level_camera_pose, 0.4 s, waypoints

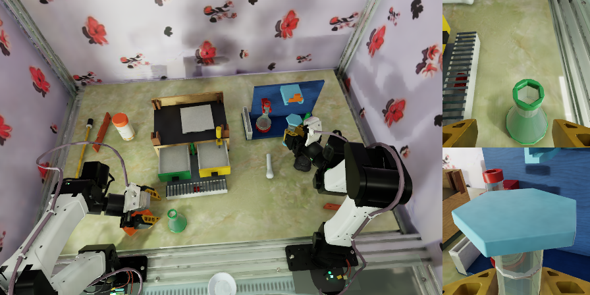R 221 734 513, -51 14 85, 86 8 51, 25. L -194 720 240, 85 51 7, 6 3 -100, 50. Camera 841, -2 85 52, 100 2 0
R555684378449514585586508551025 L452680310585551507506503400050

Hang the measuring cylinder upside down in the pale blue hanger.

R558679380454507589589501546000 L452681308586550505506499400051
